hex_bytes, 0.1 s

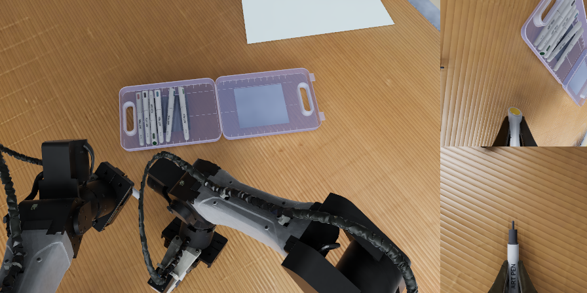R -62 777 92, -22 87 -45, -85 6 52, 11. L -172 709 221, 24 86 45, 57 -50 65, 12. Camera 798, 0 92 39, 100 0 0

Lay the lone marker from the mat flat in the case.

7F27F47B07CB8358D3FFF80085887D79481277CFFF
